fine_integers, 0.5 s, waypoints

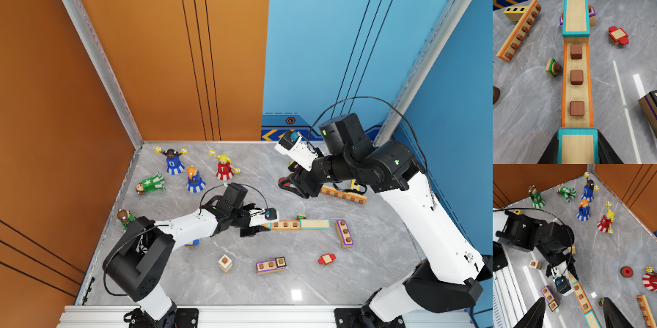R 260 -42 379, 36 61 -70, 86 -50 1, 58. L 271 -8 95, 12 -78 -61, -98 2 -21, 32. Camera -122 63 883, 64 0 -77, 0 -100 0
25951,-4228,37905,-22463,-12964,-9470,5762,27113,-801,9461,16307,-18453,10113,3156

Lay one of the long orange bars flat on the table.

26138,-4303,38094,-22506,-12939,-9601,5860,25313,-1001,5261,17679,-17584,7886,0
